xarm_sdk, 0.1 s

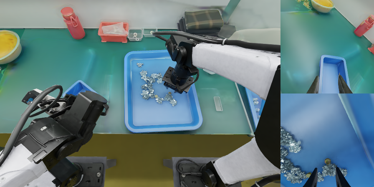R 314 -128 42, 5 2 -100, -48 -87 -4, 29. L 223 253 129, 66 58 -48, 75 -58 33, 31. Camera 59 3 557, 41 0 -91, 1 -100 0
right.set_servo_cartesian([314.0, -128.5, 41.8, -177.5, -2.0, -29.1])
right.set_gripper_position(264)
left.set_servo_cartesian([223.5, 253.2, 128.9, 145.7, -54.4, 81.3])
left.set_gripper_position(285)

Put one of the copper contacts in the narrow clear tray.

right.set_servo_cartesian([311.3, -129.4, 30.1, -178.8, -0.8, -28.5])
right.set_gripper_position(272)
left.set_servo_cartesian([223.3, 253.2, 128.7, 145.8, -54.4, 81.1])
left.set_gripper_position(292)
